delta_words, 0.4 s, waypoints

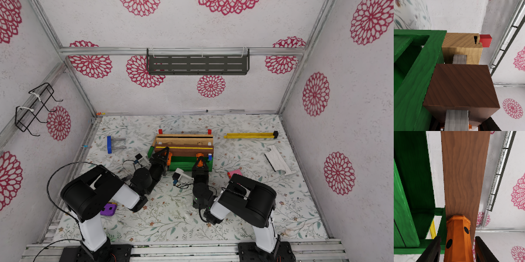R 10 742 442, 2 0 100, -2 -100 0, 43. L -138 737 488, 38 1 92, 0 -100 1, 44. Camera 881, -1 77 64, 100 1 0

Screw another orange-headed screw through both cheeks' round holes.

R away 2 tipleft 1 close 12 L right 0 tipaway 0 close 4
